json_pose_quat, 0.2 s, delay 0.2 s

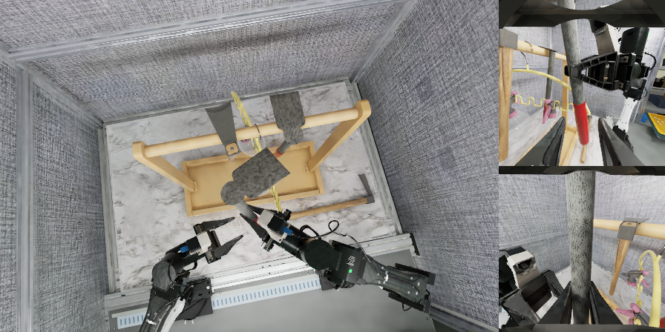R 222 16 506, 67 74 -4, 74 -67 -3, 22. L 192 56 440, 27 -94 23, -96 -25 8, 47. Camera 179 16 1168, 22 -4 -97, -18 -98 0
{"right": {"position": [0.222, 0.016, 0.506], "rotation": [0.290, -0.665, -0.282, -0.628], "gripper": 0.022}, "left": {"position": [0.192, 0.056, 0.440], "rotation": [0.498, 0.511, -0.354, 0.605], "gripper": 0.047}}

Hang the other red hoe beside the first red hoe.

{"right": {"position": [0.215, 0.004, 0.548], "rotation": [0.325, -0.617, -0.248, -0.672], "gripper": 0.000}, "left": {"position": [0.192, 0.056, 0.439], "rotation": [0.497, 0.511, -0.354, 0.605], "gripper": 0.048}}
